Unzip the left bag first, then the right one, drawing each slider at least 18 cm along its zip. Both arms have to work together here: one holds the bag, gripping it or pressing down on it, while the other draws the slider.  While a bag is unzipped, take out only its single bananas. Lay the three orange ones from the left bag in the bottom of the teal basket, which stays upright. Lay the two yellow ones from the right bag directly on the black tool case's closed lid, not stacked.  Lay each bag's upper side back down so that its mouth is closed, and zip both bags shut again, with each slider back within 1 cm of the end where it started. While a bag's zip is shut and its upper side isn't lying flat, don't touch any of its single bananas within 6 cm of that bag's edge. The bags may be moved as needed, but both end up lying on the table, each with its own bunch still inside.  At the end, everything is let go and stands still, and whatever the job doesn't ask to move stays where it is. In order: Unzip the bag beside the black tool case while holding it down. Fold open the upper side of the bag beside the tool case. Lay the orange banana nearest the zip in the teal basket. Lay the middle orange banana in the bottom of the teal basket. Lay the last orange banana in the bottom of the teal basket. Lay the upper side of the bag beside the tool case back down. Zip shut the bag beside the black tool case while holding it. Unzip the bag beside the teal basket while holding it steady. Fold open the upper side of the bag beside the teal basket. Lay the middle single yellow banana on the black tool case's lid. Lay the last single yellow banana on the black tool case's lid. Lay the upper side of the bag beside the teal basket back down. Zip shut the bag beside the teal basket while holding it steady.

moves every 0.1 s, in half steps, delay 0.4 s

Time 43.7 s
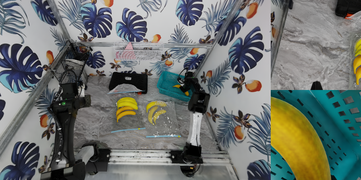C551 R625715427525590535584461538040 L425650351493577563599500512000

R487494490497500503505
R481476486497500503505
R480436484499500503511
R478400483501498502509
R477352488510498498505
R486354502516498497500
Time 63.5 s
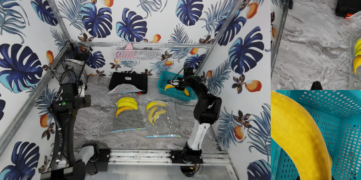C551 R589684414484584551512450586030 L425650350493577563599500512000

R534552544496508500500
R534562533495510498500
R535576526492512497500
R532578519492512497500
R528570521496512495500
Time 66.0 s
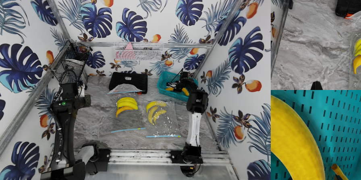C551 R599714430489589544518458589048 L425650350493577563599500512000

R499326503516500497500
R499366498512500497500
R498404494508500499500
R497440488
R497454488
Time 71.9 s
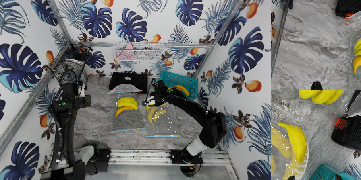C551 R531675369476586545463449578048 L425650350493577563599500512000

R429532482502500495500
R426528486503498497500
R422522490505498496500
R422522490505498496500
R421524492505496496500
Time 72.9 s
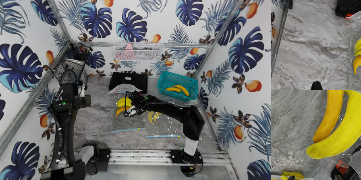C551 R500690359478589540449455573048 L425650350493577563599500512000

R456528495498494490500
R463526494497492488500
R469524494496490486500
R462524499497490488500
R476526491497490488500
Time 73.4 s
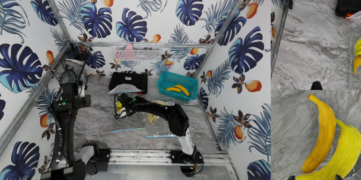C551 R484696360477590537443456570048 L425650350493577563599500512000

R489528489495490487500
R490524491495488487500
R485520496495488489500
R490522496493488490500
R495524493493488488500
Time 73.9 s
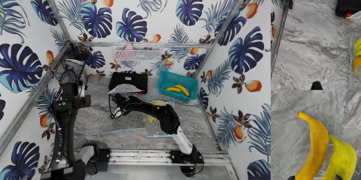C551 R476700361479591535439459568048 L425650350493577563599500512000

R495524493493490488500
R496524495493490488500
R499524494493490490500
R505520491493494490500
R508516488494496492500
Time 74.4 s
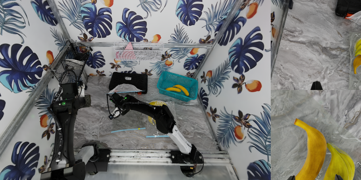C551 R472702363479592532434462565048 L425650350493577563599500512000

R507510491497498493500
R507510491498498494500
R507510491498498494500
R506510493498498494500
R506510493
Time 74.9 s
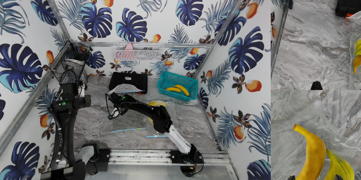C551 R471704363480593530430465563048 L425650350493577563599500512000

R505508496
R504506498
hold
hold
hold
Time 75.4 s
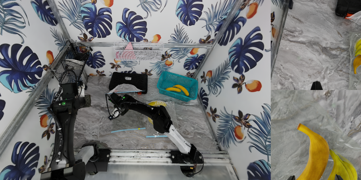C551 R472705362482594529429467563048 L425650350493577563599500512000

R491516510506494508500
R484530518510488518500
R478536520511484521500
R470508526512488523500
R469500529509494520500
R474506522506496515500
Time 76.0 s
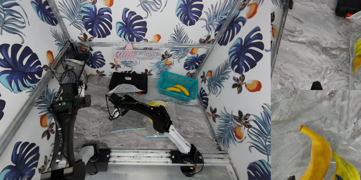C551 R472709362483594528428468562048 L425650350493577563599500512000

R482514514504498509500
R488522512
R491526510
R493524509
R494518511
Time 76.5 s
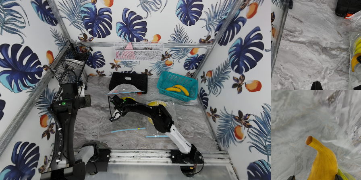C551 R469712365473591531427460556048 L425650350493577563599500512000

R495516509499500503495
R496510510499502503495
R495510509499502503495
R497508508
R501508506
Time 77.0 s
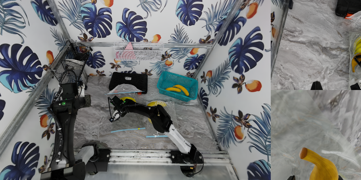C551 R467716365473591531427459555047 L425650350493577563599500512000

R500508504
R502508504
R502508504
R502508504
R502508504
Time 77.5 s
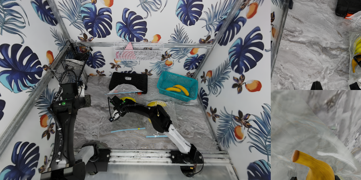C551 R467716366472591532427459555042 L425650350493577563599500512000

R502506504
R502506504
R501506502
R501506502500500500483
R503506501500500500483
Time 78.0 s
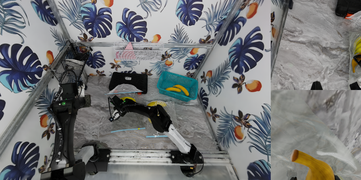C551 R467716366471591531428458555042 L425650350493577563599500512000

R503506501500500500491
R503502497499500498495
R505502496
R505502496
R505502496499500498506
R505502496
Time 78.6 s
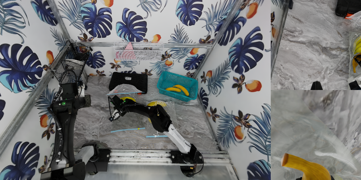C551 R466717367471590532428457555030 L425650350493577563599500512000

R505502496
R505502496
R505502496
R505502496
R505502496
R505502496
R505502496
R505502496
R505502496
R505502496
R505502496
R505488496
R505474496
R505474496
R505474496
R489474485
R476472475
R465470465500502500500
R454472459
R459468454503514503500
R470466456503524503500
R489462463503538503500
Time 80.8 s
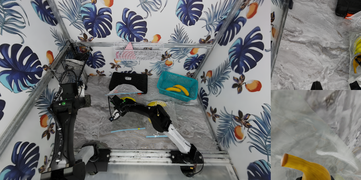C551 R467716366473591531428459556030 L425650350493577563599500512000

R501458471504546505500
R506454478507552506500
R508452477507554506500
R506428467507540506500
R501402461508526508500
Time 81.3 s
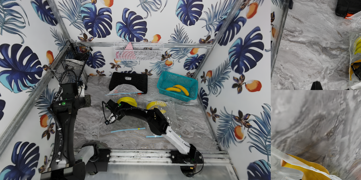C551 R463716358478592532433462564030 L425650350493577563599500512000

R510386463505520513500
R522366469503520518500
R540356481505518522500
R550360490506516524500
R559380495505514522500
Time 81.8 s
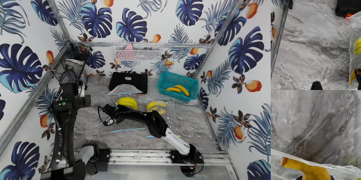C551 R467716352490593536449465578030 L425650350493577563599500512000

R557396502503512523500
R557404512503512523500
R556406515503510523500
R555406518506508524500
R555408516506506524500
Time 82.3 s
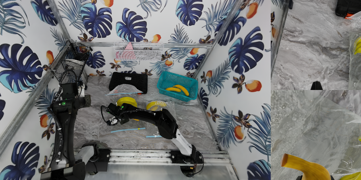C551 R479702346492593535457465583030 L425650350493577563599500512000

R555410518506504524500
R557414521505504522500
R558418523507502521500
R559420525506500519500
R559424525506500519500
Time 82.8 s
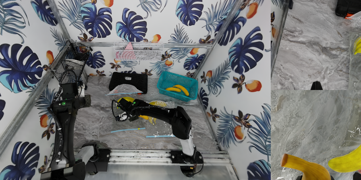C551 R496695349492594534465466587030 L425650350493577563599500512000

R557424526505498517500
R559428527507498517500
R561430526506496515500
R566434526506496515500
R564434527506496515500
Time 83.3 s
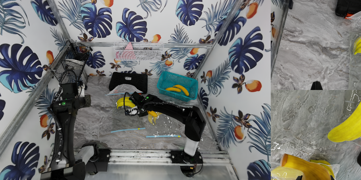C551 R511688353490594533473466590030 L425650350493577563599500512000

R565438529505496513500
R562440528505496513500
R563442530505494511500
R563442530507494510500
R561442531507494512500
